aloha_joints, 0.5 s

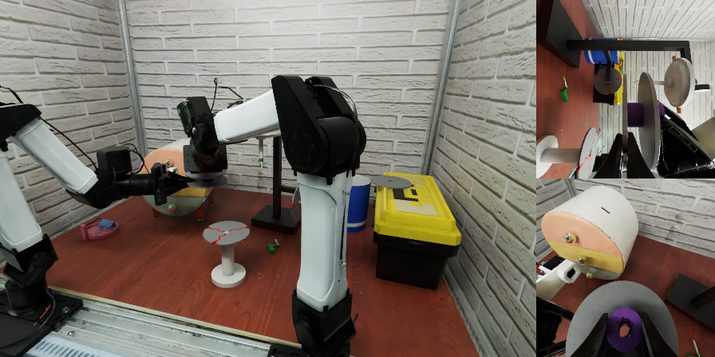R joints 56 93 76 -16 26 15, 327 49 245, 78 39 -50, 45 -89 0, 31. L joints -14 82 24 58 49 -90, 307 92 201, 44 -90 -1, 2 0 100, 4. Camera -350 -300 462, 92 24 -32, 25 -97 0
[-0.250, 1.437, 0.422, 1.008, 0.855, -1.566, 0.04, 0.978, 1.619, 1.320, -0.274, 0.448, 0.263, 0.34]

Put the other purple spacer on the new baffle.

[-0.250, 1.437, 0.422, 1.008, 0.855, -1.566, 0.00, 0.984, 1.611, 1.343, -0.321, 0.458, 0.266, 0.47]
